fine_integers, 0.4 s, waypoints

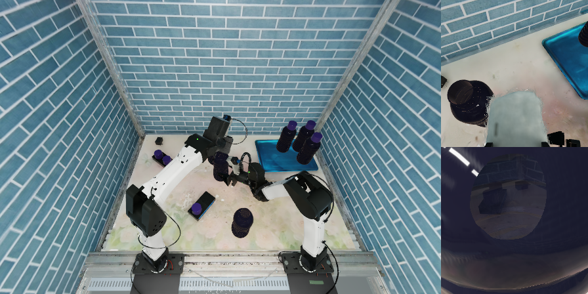R 390 39 116, 52 84 -17, 85 -53 -2, 73. L 423 38 290, 70 -30 -64, -40 -92 -1, 34. Camera -115 70 882, 65 -2 -76, -1 -100 2
38961,3915,11587,-17671,-9616,-14722,7325,42307,3789,29048,26477,-5547,12378,3381

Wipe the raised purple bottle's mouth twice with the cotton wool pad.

38213,3944,13203,-17253,-9651,-14947,3309,42013,4283,28725,26454,-5268,12553,0
